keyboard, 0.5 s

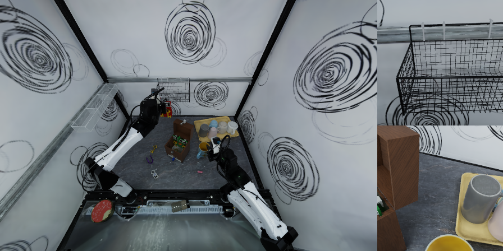R 136 630 364, -36 31 88, 92 0 38, 30. L -175 445 574, 1 9 100, 100 4 -1, 9. Camera 892, 1 77 64, 100 -1 0

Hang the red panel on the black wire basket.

L> r1 x5
